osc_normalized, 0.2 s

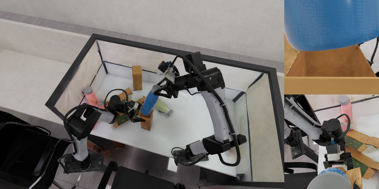R 236 -113 410, 16 81 -56, 90 -35 -25, 43. L 217 -58 165, -39 -92 1, -92 39 2, 61. Camera -118 -24 982, 50 -3 -86, -7 -100 -1

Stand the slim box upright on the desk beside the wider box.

[-0.002, 0.004, -0.030, -0.003, 0.003, -0.003, 0.28, 0.000, 0.000, 0.000, 0.000, 0.000, 0.000, -0.10]
